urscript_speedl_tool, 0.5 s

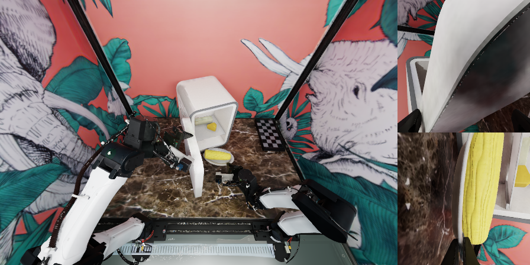R 178 718 354, -30 37 88, -7 -93 36, 4. L -43 439 292, 72 54 44, -32 82 -48, 96. Camera 790, 1 77 64, 100 -1 0

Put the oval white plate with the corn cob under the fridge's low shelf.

speedl(in_tool([0.024, 0.040, 0.102, 0.00, 0.00, 0.00]), a=5) # right
rq_move(255) # right
speedl(in_tool([0.013, -0.051, -0.037, 0.07, 0.01, 0.01]), a=5) # left
rq_move(0) # left
